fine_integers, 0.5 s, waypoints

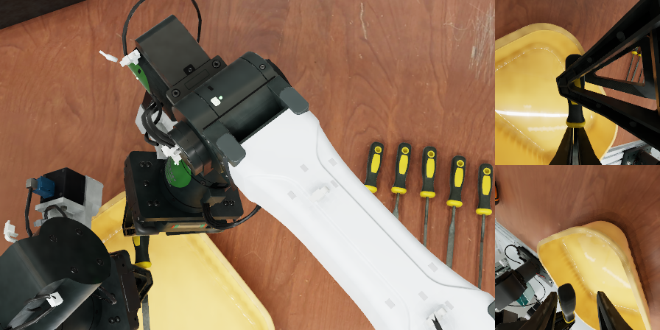R 253 119 111, -34 43 -84, 28 -80 -53, 41. L 198 118 116, 38 -39 -84, 25 -83 49, 5. Camera 144 0 756, 28 5 -96, 18 -98 0
25303,11870,11111,-25563,-4941,3563,4113,19758,11794,11646,25937,4675,4307,547

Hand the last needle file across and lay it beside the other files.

25462,12868,11461,-25305,-5177,3087,4228,19756,11785,11654,25935,4671,4307,0
